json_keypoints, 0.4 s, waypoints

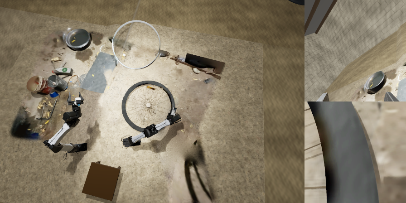R 256 -815 14, 57 -24 -79, -45 -89 -5, 29. L 449 45 499, 96 -1 27, 17 -74 -65, 66. Camera 63 -556 1414, 25 -3 -97, -12 -99 0
{"right": {"points": [188.0, -785.5, 108.6, 266.9, -792.9, 15.3, 244.8, -836.5, 12.9]}, "left": {"points": [333.2, 46.1, 467.5, 456.2, 13.1, 471.4, 441.7, 76.4, 527.2]}}

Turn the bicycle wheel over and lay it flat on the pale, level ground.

{"right": {"points": [181.9, -788.1, 104.8, 276.8, -778.3, 20.1, 232.8, -851.0, 6.2]}, "left": {"points": [333.4, 46.0, 466.9, 456.4, 12.5, 471.8, 441.5, 77.0, 527.0]}}
